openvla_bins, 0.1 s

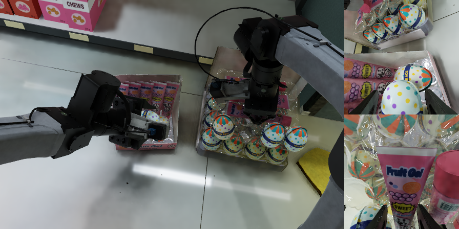R 206 -2 709, 13 55 83, 24 -82 51, 41. L -54 17 702, 64 2 77, -14 98 10, 65. Camera 700, 10 -51 -86

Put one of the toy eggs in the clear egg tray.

128 128 127 128 128 127 110 128 128 128 128 128 128 177
